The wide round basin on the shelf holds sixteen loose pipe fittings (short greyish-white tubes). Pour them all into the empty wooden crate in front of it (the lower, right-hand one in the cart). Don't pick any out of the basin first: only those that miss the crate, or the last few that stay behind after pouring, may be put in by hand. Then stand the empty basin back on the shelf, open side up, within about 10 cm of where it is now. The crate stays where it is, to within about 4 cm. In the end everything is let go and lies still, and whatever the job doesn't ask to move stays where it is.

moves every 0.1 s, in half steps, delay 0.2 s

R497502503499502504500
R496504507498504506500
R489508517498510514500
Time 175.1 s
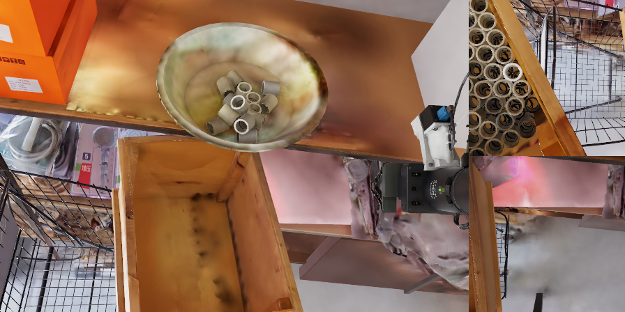C556 R586630329498587550600499506092 L409635311499590543600498506092

R484510527498514522500
R474512538497520532491
R467512547499524539491
R462510551500528544491
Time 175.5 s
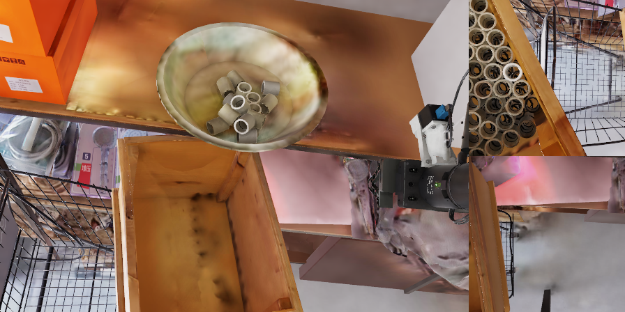C556 R585632331496588547600504501090 L409635311499590543600498506092

R458508552499530546495
R456510552497530547493
R454512551496530549495
R454510551496530549492
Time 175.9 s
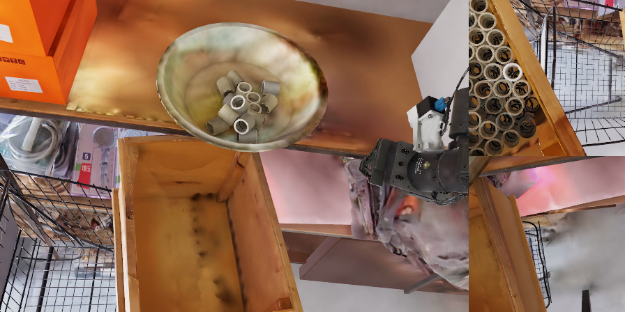C556 R582636338487588546597522487079 L409635311499590543600498506092

R452512549496528549494
R452516549494528548493
R453518547492528550495
R453518547492528550493
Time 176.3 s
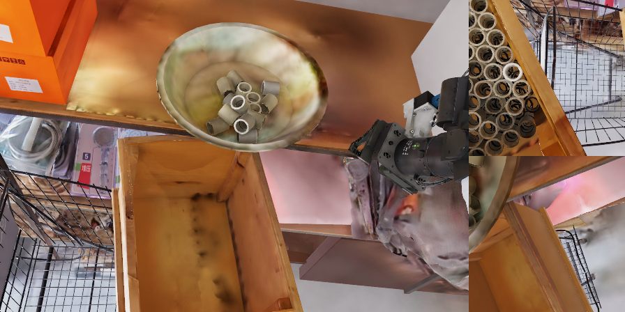C556 R577639347476584549587541471069 L409635311499590543600498506092

R451518546492528550495
R452518544490528549493
R452516542490526549495
R458514538491524545493
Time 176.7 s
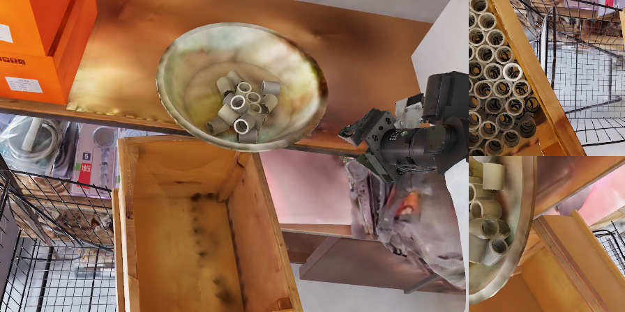C556 R573642356467579552570557458060 L409635311499590543600498506092

R459514532490522541495
R466510523490516533492
R470506516492510527494
R476502510495504517500
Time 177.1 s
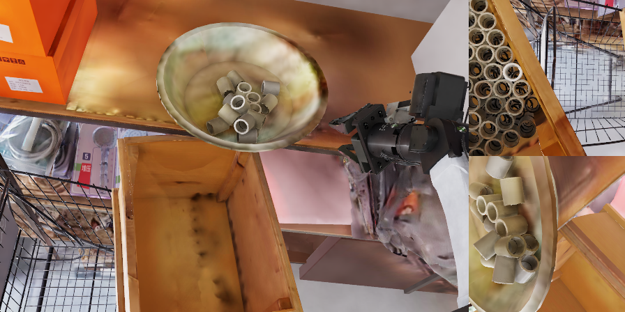C556 R569645362459573555552568448051 L409635311499590543600498506092

R480500505499502512500
R482498503500498508500
R485498502500498506500
R485496502
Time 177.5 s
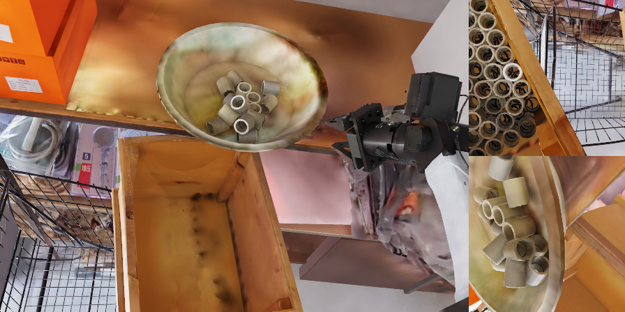C556 R567646363457571555544570444047 L409635311499590543600498506092

R485496502
R487496502
R494498500
hold
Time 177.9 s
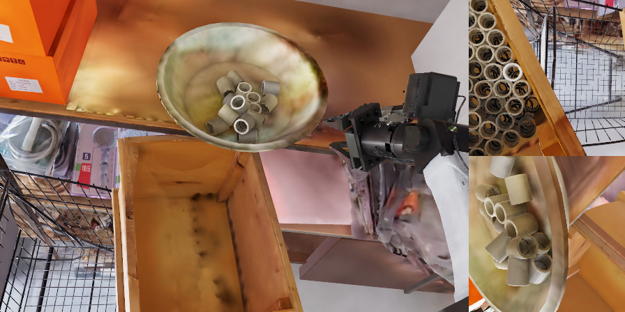C556 R566646364455571555543571444047 L409635311499590543600498506092

hold
hold
hold
R496512505499500498500
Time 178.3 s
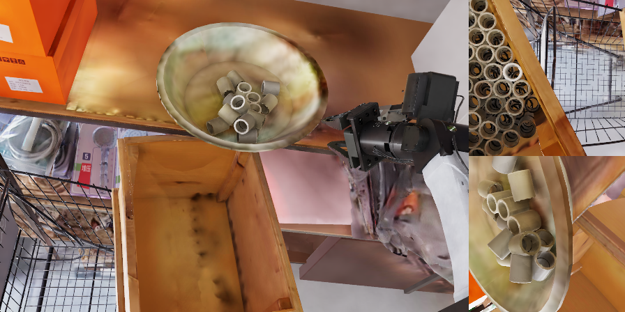C556 R565645364454570555543571444047 L409635311499590543600498506092

R491522510495500494500
R480546519490500493500
R474564530487502488500
R486550525491504489500
R488550528495506490500
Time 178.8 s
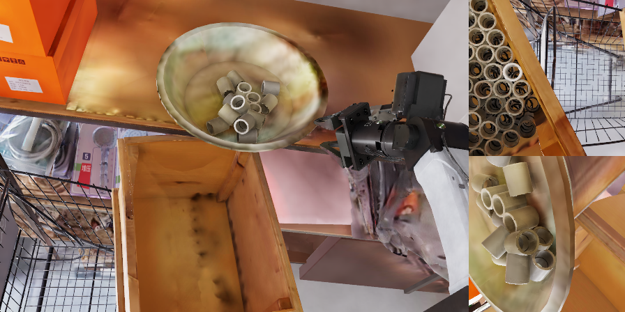C556 R562649365453571552544570444047 L409635311499590543600498506092

R488548532498506491500
R490546526496506493500
R489552522492506493500
R493542523495506494500
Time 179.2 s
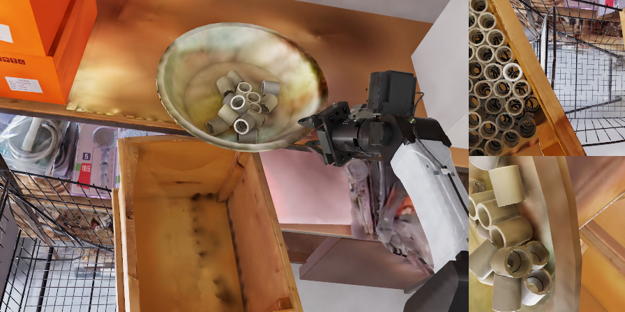C556 R557657370454573550546568443047 L409635311499590543600498506092

R493538525498506493500
R497530516497504495500
R499528512497504495500
R500524513499504496500
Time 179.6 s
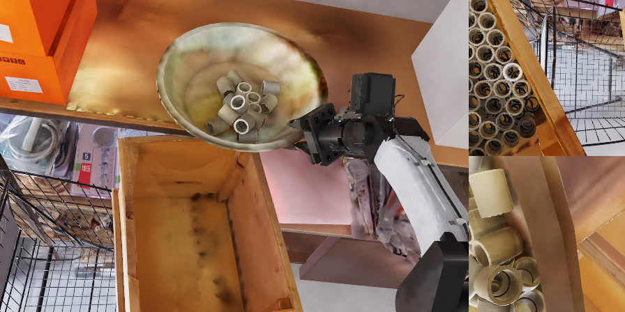C556 R554663374455575549547566442047 L409635311499590543600498506092

R499524512499504496500
R499524510497504495500
R501524511497504495500
R503516509497504495500
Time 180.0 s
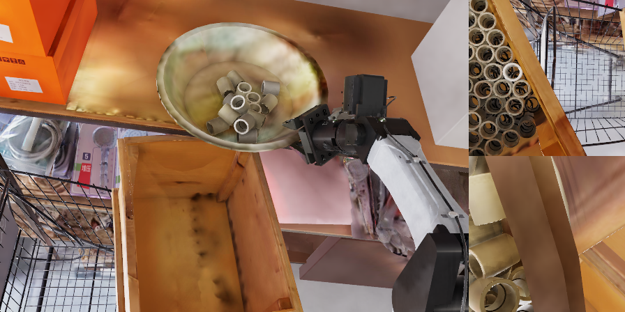C556 R553666376455575549547567442047 L409635311499590543600498506092

R503516509500504494500
R501514511500504494500
R502512509500504494500
R505512506497504495500
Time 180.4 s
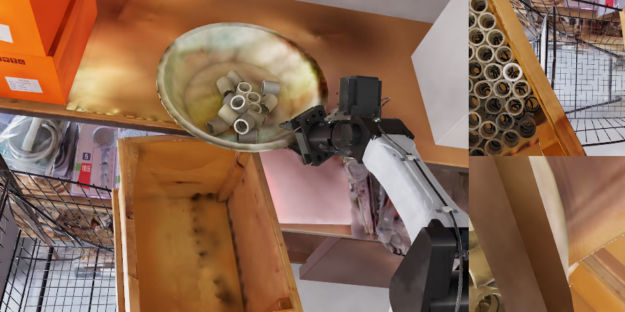C556 R552668377455575549547566441047 L409635311499590543600498506092

R508508507499504496500
R508504507499504496500
R509504505501504496460
R509504505501504496460
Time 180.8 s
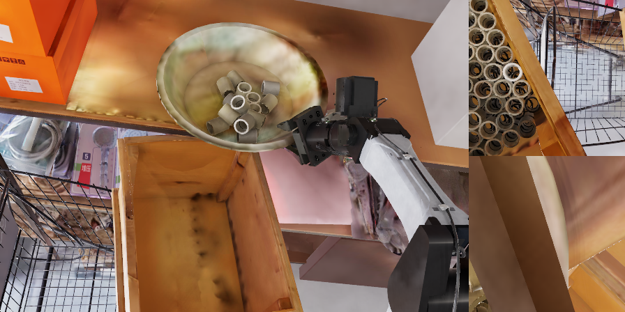C556 R551669377455575548547566441047 L409635311499590543600498506092

R507502504501504496477
R505498506501502496488
R505498506501502498488
R505498506502502499488
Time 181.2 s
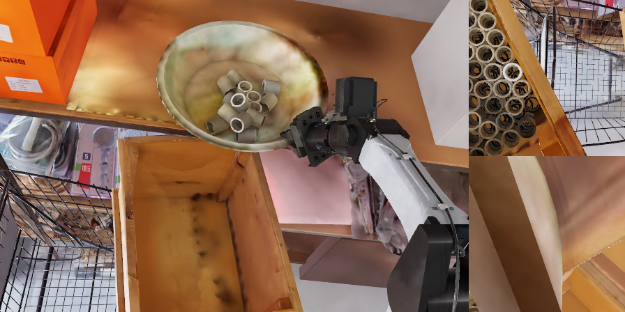C556 R552670377457576548547565440013 L409635311499590543600498506092

R505498506
R503498503
R503498503
R503498503
R503498503
R503498503
R503498503
R503498503
R503498503
R503498503
R503498503
R503498503
R503498503
R503494503
R503490503
R506474500
R509458497503498497490
R519438491506494493490
R525420486512486493490
R532416484519476491490
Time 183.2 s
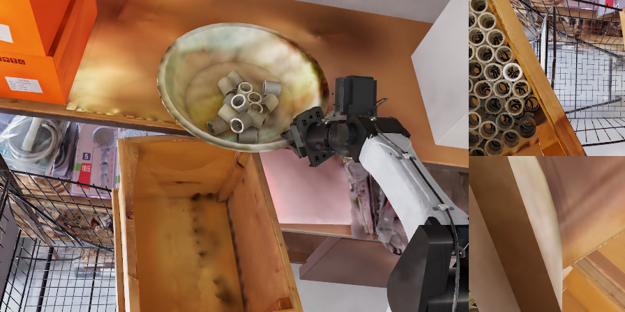C556 R552669376458578547548563439013 L409635310499590543600498506092

R541412481526470489490
R546412484533462487490
R544410484537456486490
R541408487540452485490
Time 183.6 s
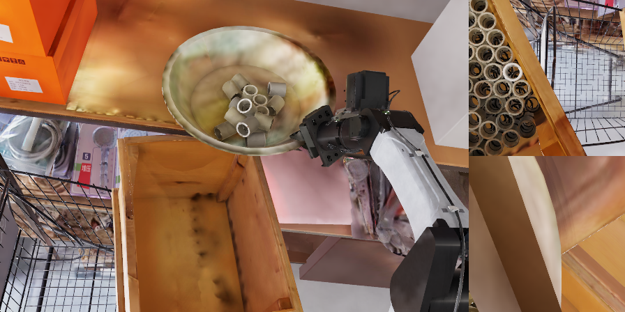C556 R558667374459580544554560441013 L409635310499590543600498506092

R536404490542448483490
R531402493547444483490
R526404495547444483490
R522406496546442484490
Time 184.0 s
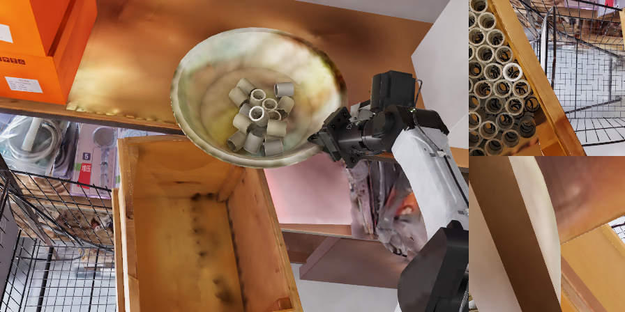C556 R566665372458581542566559454013 L409635310499590543600498506092

R518408497544442484490
R510414501543446490490
R503418505542450493490
R494424505534458499490
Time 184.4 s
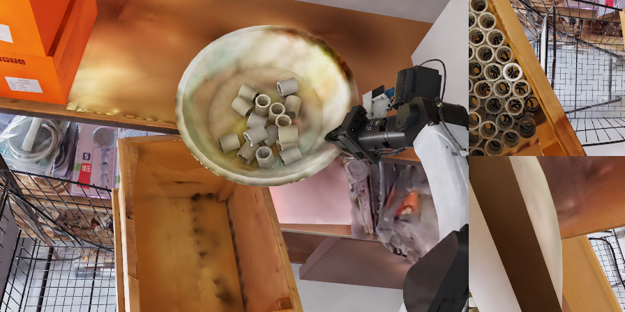C556 R573659370458581541581554475013 L409635310499590543600498506092

R489428503530466505490
R482434503526474510490
R479436502521480513490
R477438501518484516490
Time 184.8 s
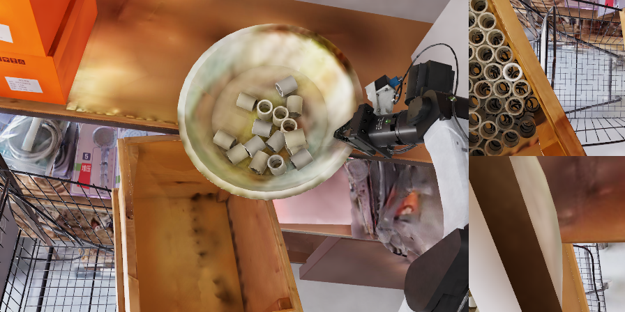C556 R576657371458581541587549492013 L409635310499590543600498506092

R477438501518486518490
R477440501518488518490
R474442503515490519490
R473446500513492520490
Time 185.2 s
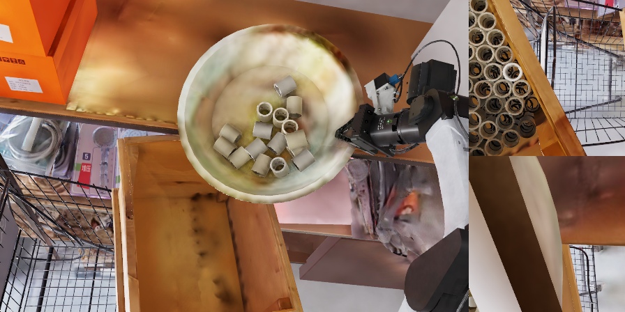C556 R577656371459581541588547497013 L409635310499590543600498506092

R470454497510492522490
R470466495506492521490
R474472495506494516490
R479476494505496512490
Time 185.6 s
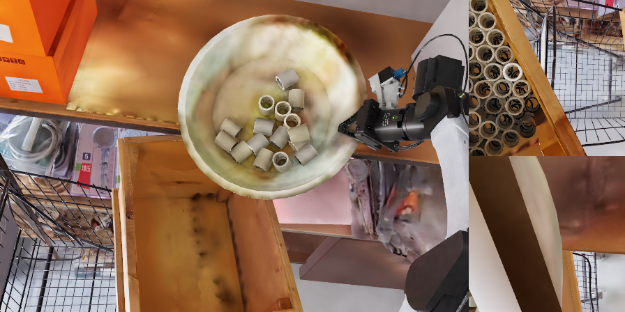C556 R576653372456579544587549500013 L409635310499590543600498506092

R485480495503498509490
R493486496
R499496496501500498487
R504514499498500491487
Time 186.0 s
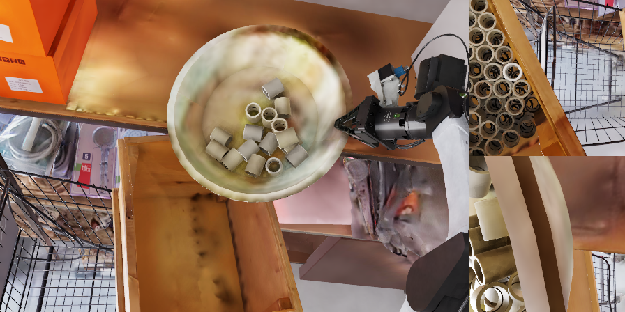C556 R573649372449573545582557502015 L409635310499590543600498506092

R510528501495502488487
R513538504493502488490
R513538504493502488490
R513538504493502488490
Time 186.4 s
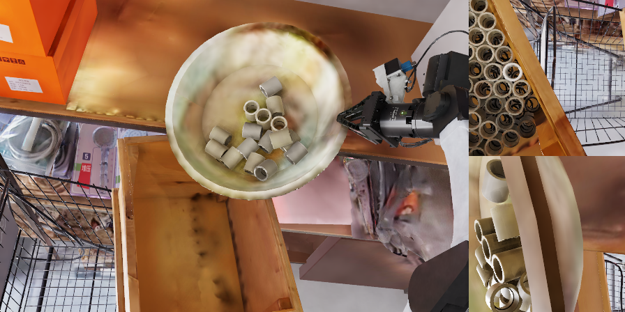C556 R572644371446570547580559505014 L409635310499590543600498506092

R512532503493502490490
R508524502493502494490
R503516505494504498490
R500508506494506505490
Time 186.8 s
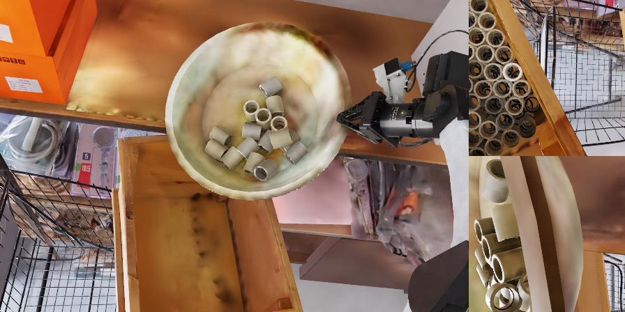C556 R572644371446570547580559505014 L409635310499590543600498506092

R499508512493510510490
R495510517489514517490
R496520522485520523490
R494530527482522526490
R490540526478524531490
R488544526475524534490
R485550523473524536490
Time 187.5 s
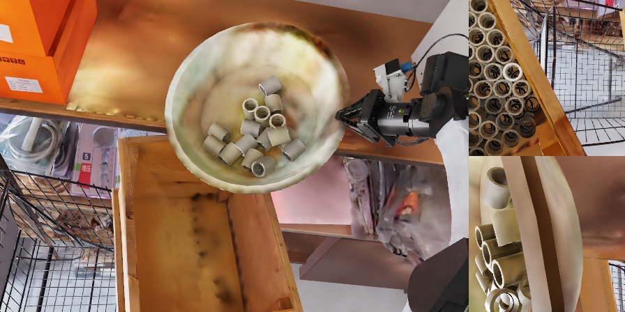C556 R572646374446568549578562499014 L409635310499590543600498506092

R481552522473524536490
R480552519475524536490
R478550517475522534490
R479538508477516529490
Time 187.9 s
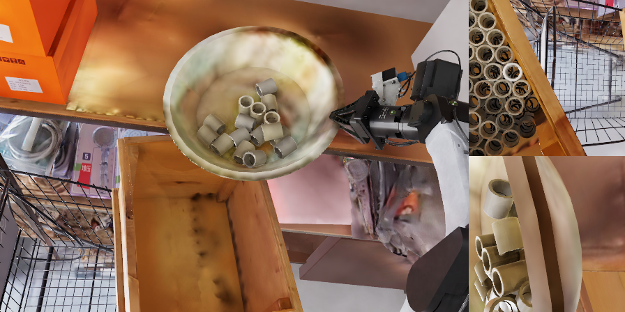C556 R572652378444566551570570487014 L409635310499590543600498506092

R479534506479512527490
R479530506482510524490
R479530508484510525490
R482526505485508523490
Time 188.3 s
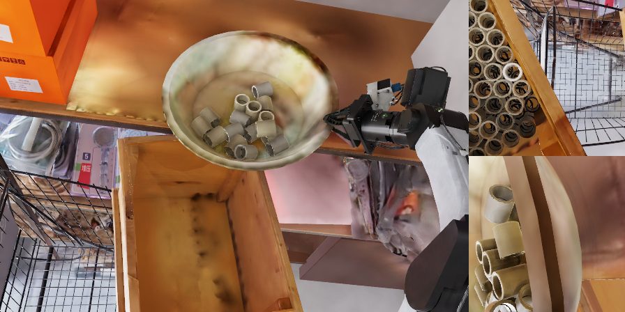C556 R571657380443564552563574476014 L409635310499590543600498506092

R483526501485508523490
R483526501486508521490
R484528499486508521490
R484524497486508519490
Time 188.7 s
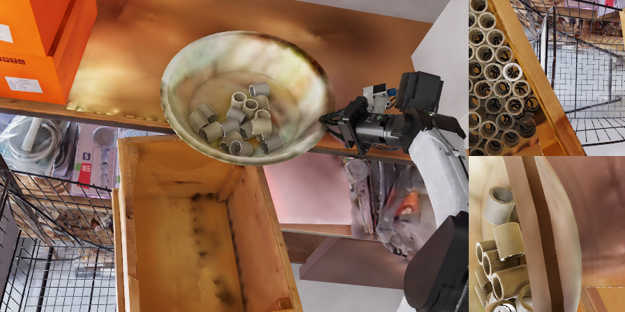C556 R569660381442563552558577473014 L409635310499590543600498506092

R487524494484506518490
R487518494485506516490
R490516493487504515490
R490516493487504515490
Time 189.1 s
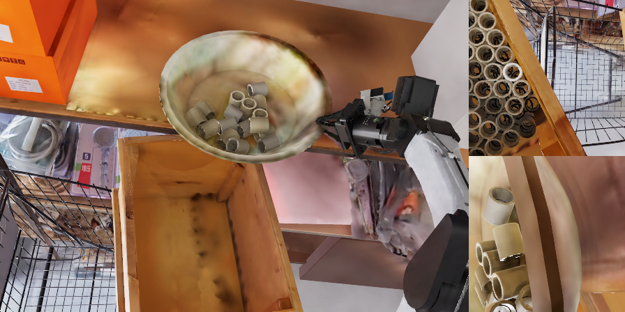C556 R569662382441561553555578471014 L409635310499590543600498506092

R490514493485504514490
R490514493486504513490
R490514493486504513490
R492512493488504513490
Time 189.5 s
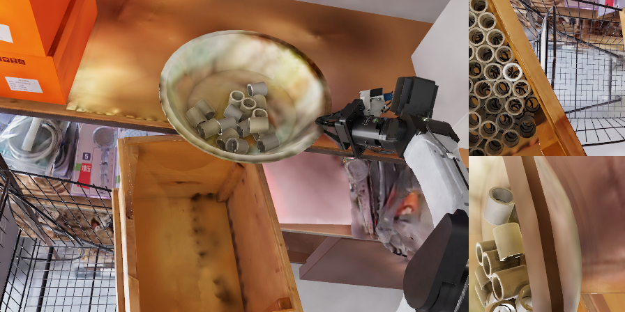C556 R568662382441561553555578471014 L409635310499590543600498506092

R492512493488502511490
R493512494491500508490
R495512496492500506490
R495512496494500507490
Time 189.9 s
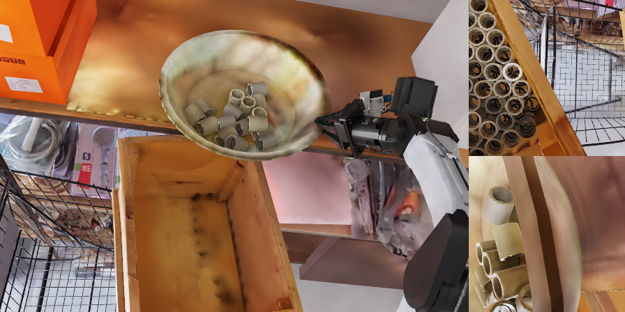C556 R568662381440560553552579468014 L409635310499590543600498506092

R495512496494500505490
R497512497495498503490
R497512497
R499510498
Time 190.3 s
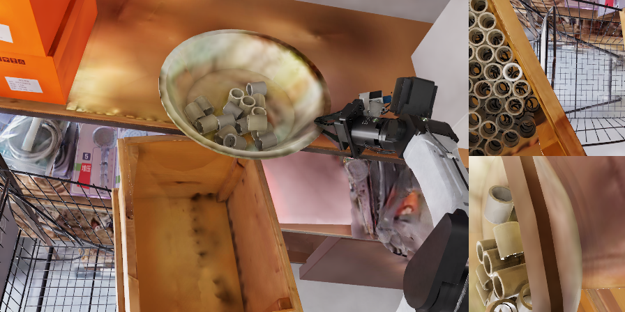C556 R568662381440560552550580467014 L409635310499590543600498506092

R501508498
R502508501
R504506501
R504506501
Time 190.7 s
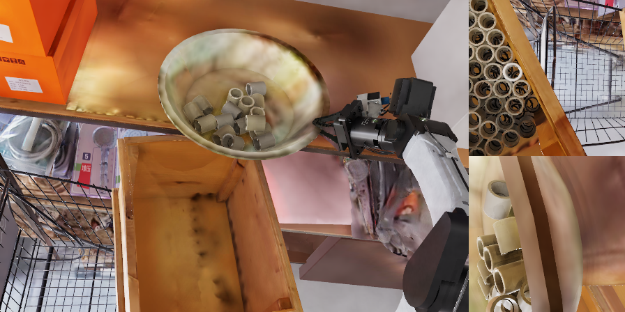C556 R567662381438559551549580467014 L409635310499590543600498506092

R504506501
R506504502
R506504502
R506504502
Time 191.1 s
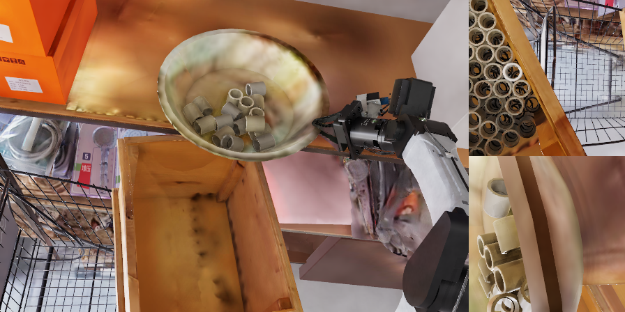C556 R567662381437559551550580467014 L409635310499590543600498506092

R505504504
R505504504
R504504501
R504504501
R504502501
R504504501498504499527
R504502501498504499527
R503498503502502499520
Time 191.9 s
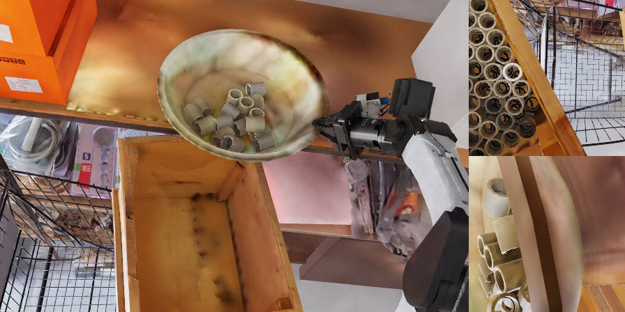C556 R567663381438560550549580466017 L409635310499590543600498506092

R503474503512496495500
R501470502514494494500
R501472502516494494500
R501472502514494494500
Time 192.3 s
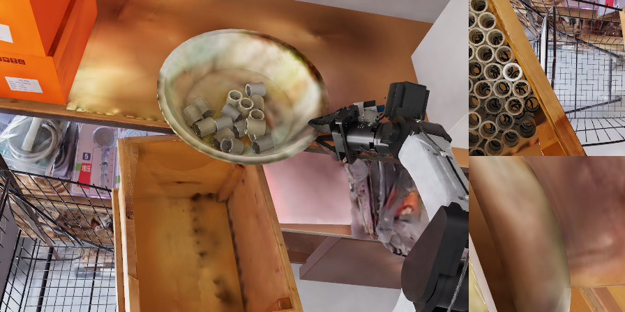C556 R567667380438562548546578459040 L409635310499590543600498506092

R501472502512496495500
R498478499507496496500
R494482500502496494500
R487496502495492490500
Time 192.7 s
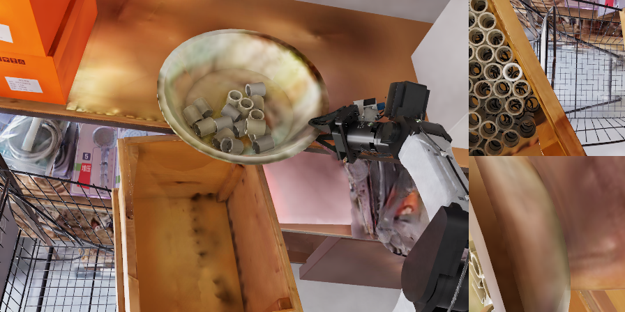C556 R567666381439562549549579462040 L409635310499590543600498506092

R481500507491490487500
R483506516495490488500
R489528517491492489500
R492540514486494490500
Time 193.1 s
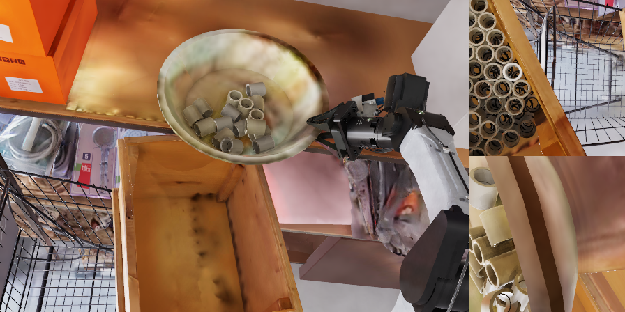C556 R565663379440566545554575463040 L409635310499590543600498506092

R490540514484494489500
R488534513486494490500
R490530514490494491500
R492530512490494493500
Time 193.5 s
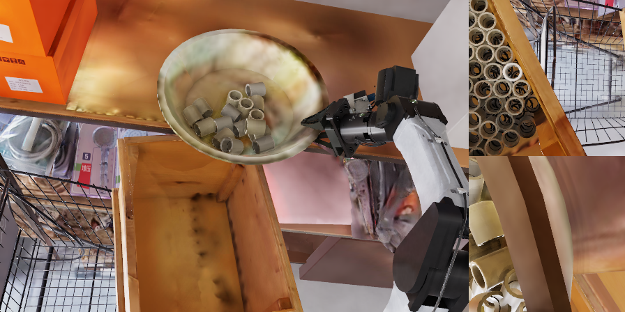C556 R563666379442572538560570461040 L409635310499590543600498506092

R497528512491496495500
R498524514495498496500
R499522512
R497520510
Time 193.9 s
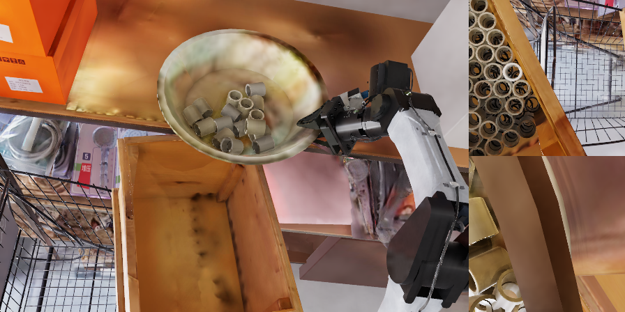C556 R562667380443575534564566460040 L409635310499590543600498506092

R497520510496500501460
R497520510496500501460
R496518507495500503484
R494514505495500503487
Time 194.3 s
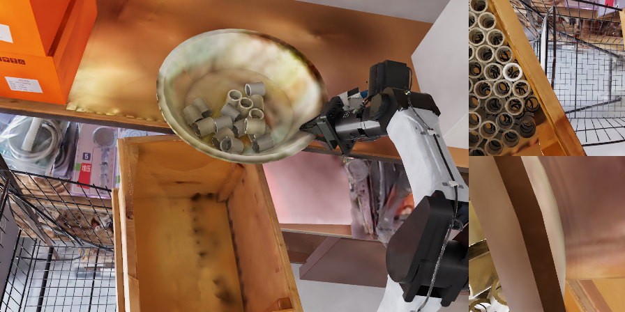C556 R562668380444576534564565460015 L409635310499590543600498506092

R495514503495502503487
R496514501495502503487
R496512499
R496512499495502503490
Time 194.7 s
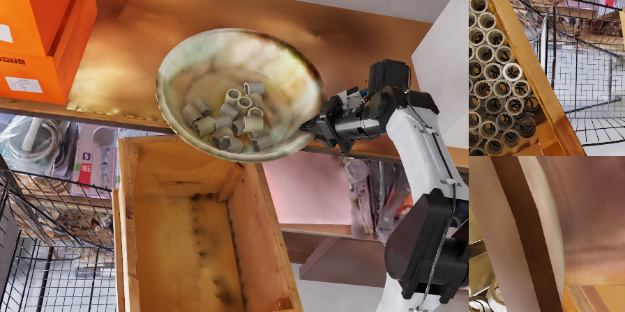C556 R562668381444576534565565461014 L409635310499590543600498506092

R496512499
R496512499
R496512499
R496512499
R496512499
R496512499
R496512499
R496512499
R496512499
R496512499
R496512499
R496508499
R496504499
R498490499
R499476498
R503454490498500499490
R507434483502498499490
R515420477512494495490
R528414475519492491490
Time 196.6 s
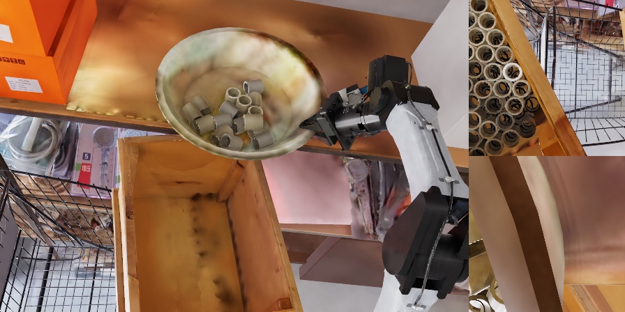C556 R562666381444576532565565460014 L409635310499590543600498506092

R537414473529486488490
R542410471538482484490
R551408467544478479490
R556404460549476477490
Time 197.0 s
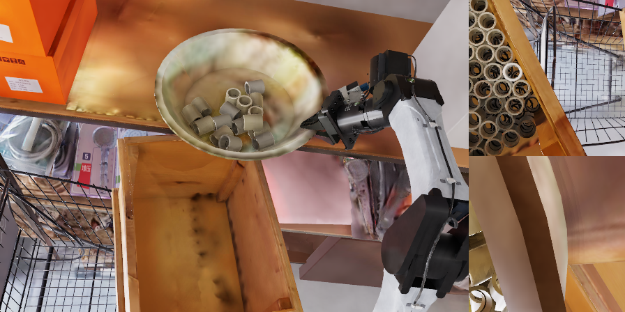C556 R562664379444577529568563463014 L409635310499590543600498506092

R552402459551472475490
R547404460553470476490
R542406464552470478490
R535410466550472479490
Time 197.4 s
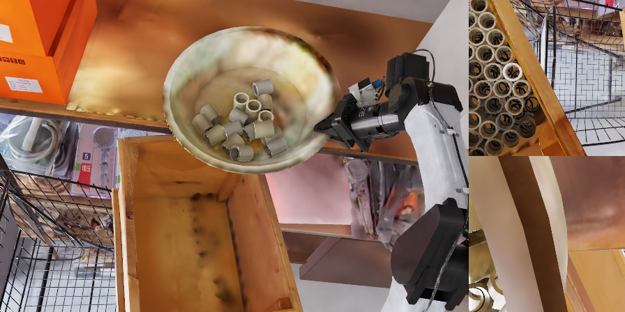C556 R568660375448579533576561475014 L409635310499590543600498506092

R527416471544476484490
R521418473539480489490
R516424475531486493490
R513428479528490496490
